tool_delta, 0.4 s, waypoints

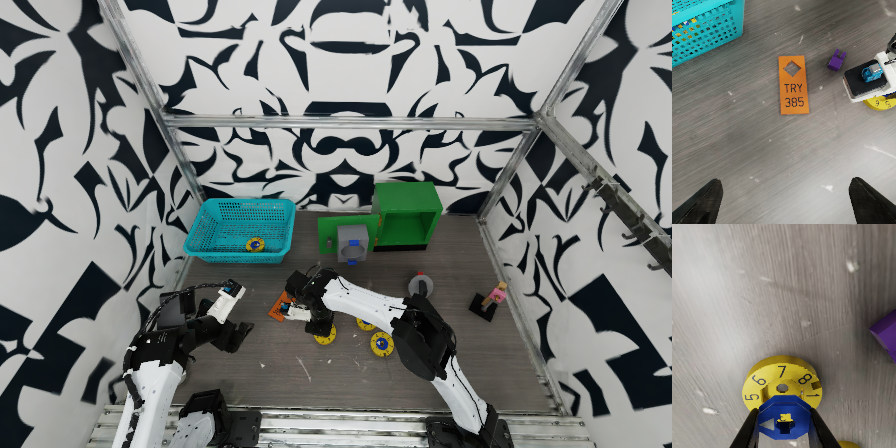R -32 826 307, -1 100 1, 21 0 98, 33. L -246 707 282, 33 77 54, 86 0 -51, 89. Camera 873, 1 76 65, 100 -1 0

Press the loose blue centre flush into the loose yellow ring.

R495497513501499500489 L500500500500500500501
